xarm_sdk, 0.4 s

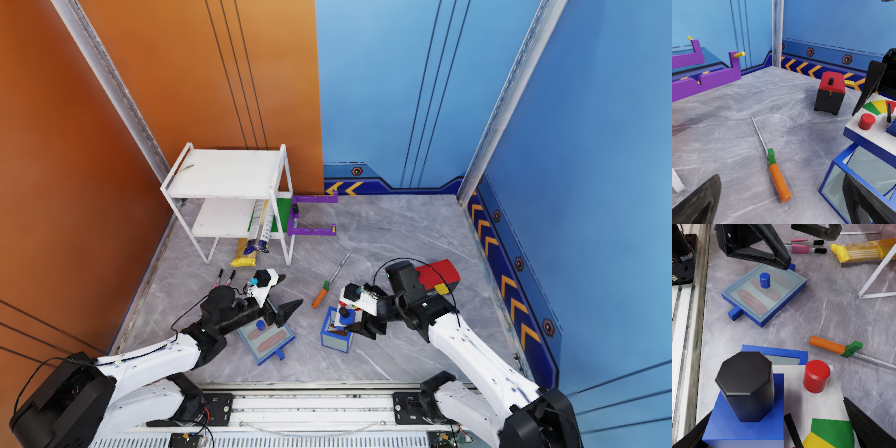R 192 -100 150, 18 77 -61, 98 -19 5, 76. L 250 61 166, 56 -81 -18, -81 -58 5, 88. Camera -125 -63 879, 64 0 -76, -1 -100 -1
right.set_servo_cartesian([191.8, -100.3, 150.0, 175.5, -52.1, 82.4])
right.set_gripper_position(663)
left.set_servo_cartesian([249.9, 60.5, 165.8, 164.4, -79.2, -39.4])
left.set_gripper_position(771)

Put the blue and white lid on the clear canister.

right.set_servo_cartesian([191.4, -74.2, 159.7, 173.4, -69.3, 82.2])
right.set_gripper_position(301)
left.set_servo_cartesian([216.3, 53.8, 179.2, 164.7, -85.1, -63.4])
left.set_gripper_position(848)
